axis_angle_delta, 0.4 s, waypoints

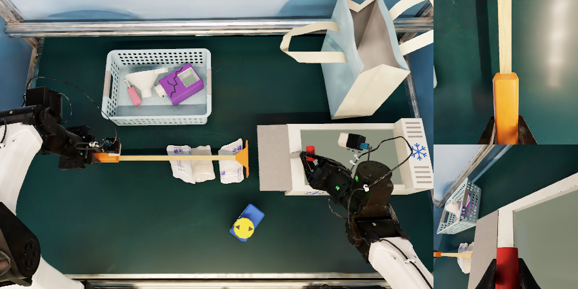R 342 -220 106, 74 45 -50, 0 -75 -67, 20. L 359 324 66, 0 -26 -97, -100 1 0, 22. Camera 150 -1 853, 29 1 -96, 0 -100 -1

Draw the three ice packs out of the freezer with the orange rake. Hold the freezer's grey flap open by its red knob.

right position: 0.7 -0.8 1.2; rotation: -0.36 -0.56 -0.74 3.4; gripper: 0.0
left position: 0.3 1.5 1.9; rotation: -0.84 0.17 0.51 11.3; gripper: 0.0
